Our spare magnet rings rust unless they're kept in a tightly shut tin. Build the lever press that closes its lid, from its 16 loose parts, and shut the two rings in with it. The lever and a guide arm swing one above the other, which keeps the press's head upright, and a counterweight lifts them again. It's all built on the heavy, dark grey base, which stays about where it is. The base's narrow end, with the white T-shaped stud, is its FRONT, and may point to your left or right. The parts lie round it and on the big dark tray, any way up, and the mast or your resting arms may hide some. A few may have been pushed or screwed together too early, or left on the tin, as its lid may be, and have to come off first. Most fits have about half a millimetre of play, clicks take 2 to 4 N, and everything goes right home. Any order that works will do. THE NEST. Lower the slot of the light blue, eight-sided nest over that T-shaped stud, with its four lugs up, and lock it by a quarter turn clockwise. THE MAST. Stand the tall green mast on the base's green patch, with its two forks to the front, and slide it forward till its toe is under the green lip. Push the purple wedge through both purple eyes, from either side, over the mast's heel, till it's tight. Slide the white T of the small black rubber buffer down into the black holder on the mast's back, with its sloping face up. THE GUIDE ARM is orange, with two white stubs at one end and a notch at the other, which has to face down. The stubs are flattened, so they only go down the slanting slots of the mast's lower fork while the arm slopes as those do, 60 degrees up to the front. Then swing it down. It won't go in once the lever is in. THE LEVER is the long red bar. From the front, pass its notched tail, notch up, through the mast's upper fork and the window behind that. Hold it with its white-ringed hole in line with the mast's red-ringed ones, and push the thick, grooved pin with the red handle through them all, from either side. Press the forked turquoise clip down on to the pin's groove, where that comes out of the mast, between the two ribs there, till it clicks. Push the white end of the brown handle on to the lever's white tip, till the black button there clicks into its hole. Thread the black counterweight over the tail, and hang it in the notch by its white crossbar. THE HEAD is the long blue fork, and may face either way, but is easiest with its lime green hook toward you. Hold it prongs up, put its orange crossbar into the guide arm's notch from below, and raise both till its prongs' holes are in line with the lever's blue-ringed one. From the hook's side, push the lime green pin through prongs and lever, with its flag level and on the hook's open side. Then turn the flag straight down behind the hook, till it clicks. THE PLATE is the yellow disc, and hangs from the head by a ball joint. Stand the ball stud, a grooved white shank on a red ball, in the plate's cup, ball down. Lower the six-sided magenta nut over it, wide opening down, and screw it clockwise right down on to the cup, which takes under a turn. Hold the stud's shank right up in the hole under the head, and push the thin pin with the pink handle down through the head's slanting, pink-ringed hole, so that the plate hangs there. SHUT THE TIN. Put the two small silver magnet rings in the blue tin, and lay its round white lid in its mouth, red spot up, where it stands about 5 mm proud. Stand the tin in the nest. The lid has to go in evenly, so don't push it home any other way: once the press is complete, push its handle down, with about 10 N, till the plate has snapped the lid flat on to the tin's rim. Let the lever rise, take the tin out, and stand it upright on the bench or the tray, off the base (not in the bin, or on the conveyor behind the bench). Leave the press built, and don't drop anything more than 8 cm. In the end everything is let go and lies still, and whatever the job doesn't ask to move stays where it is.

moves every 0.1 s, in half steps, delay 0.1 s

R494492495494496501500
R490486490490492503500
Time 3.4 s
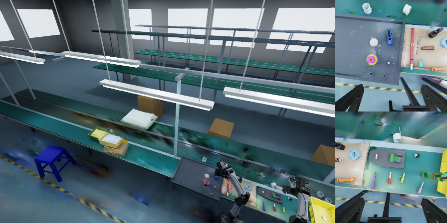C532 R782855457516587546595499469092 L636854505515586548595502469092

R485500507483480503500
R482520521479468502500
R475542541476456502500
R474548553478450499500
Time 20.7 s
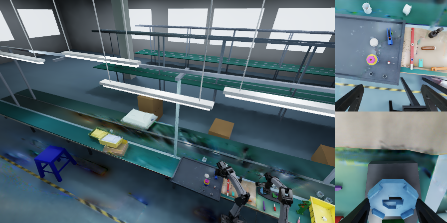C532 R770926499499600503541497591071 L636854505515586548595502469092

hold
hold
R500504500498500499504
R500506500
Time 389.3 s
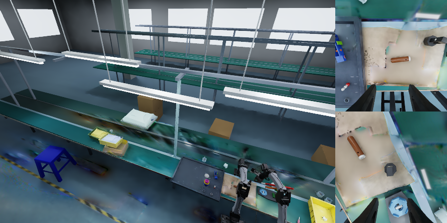C532 R745896516479594528575497567047 L692883521512596524591498459053

R475526521505488504500 L499504504
R474526518505490504500 L500504500
R474526518504490505500
R478526516504492505500
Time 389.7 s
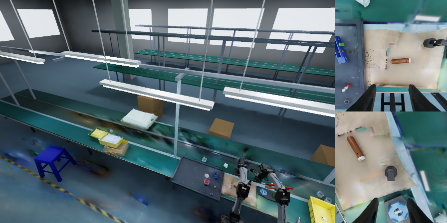C532 R743899517478594528572496569047 L692883521513596525591499460053

R478526516504492505500
R479526515502492504500
R479520515502492504500
R480516513504494505500
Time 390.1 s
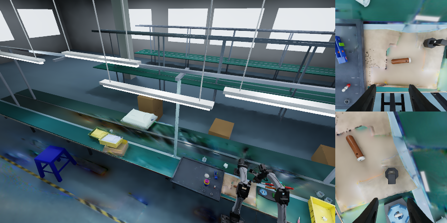C532 R742901517478594527571497570047 L692883521513596525591499460053

R483512513504494505500
R483508513504494505500
R483506513504494505500
R484506511504494505500
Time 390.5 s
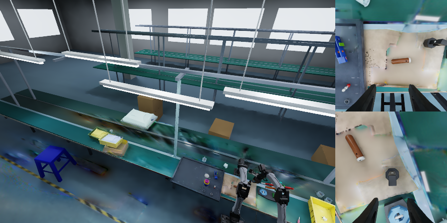C532 R742902517478594526571497570047 L692883521513596525591498460053

R486504512505496504500
R491502508
R496502505
hold
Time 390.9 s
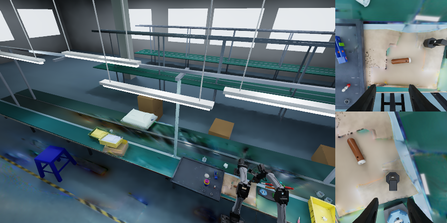C532 R740902519476593528570497572047 L692883521513596525591498460053

R501504498
R500504497
R501502498
R501502498
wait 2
R499506502
R496510505
R495514506
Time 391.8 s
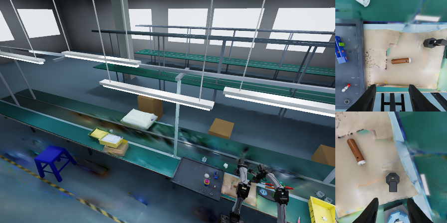C532 R740903519475593528570497572047 L692883521513596525591499460053

R495516506
R497514508
R497514508
R497514510
